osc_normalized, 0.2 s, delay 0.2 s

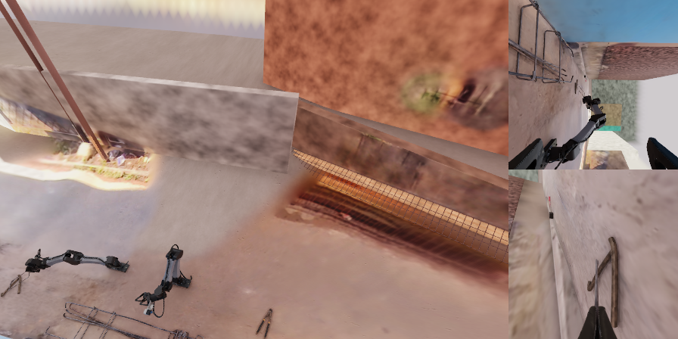R 240 -989 144, 24 -86 -46, -30 38 -87, 4. L 274 161 260, 47 -88 -2, 2 -1 100, 92. Camera 646 1150 2292, -68 -16 -71, -22 98 0

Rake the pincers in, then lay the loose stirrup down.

[0.003, -0.006, -0.074, 0.008, 0.002, -0.007, 1.00, 0.000, 0.000, 0.000, 0.000, 0.000, 0.000, -0.99]
